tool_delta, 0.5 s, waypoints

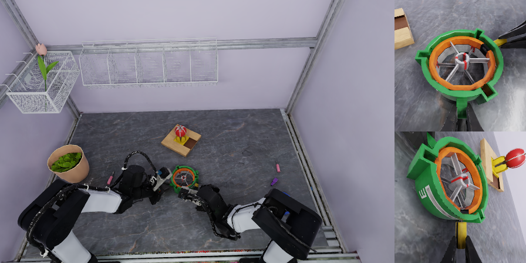R 8 853 395, -32 54 78, 34 -70 63, 12. L -123 860 404, 70 57 42, 51 0 -86, 12. Camera 888, 0 78 63, 100 1 0

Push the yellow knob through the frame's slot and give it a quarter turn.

R504500503498497502488 L500502501500500500488
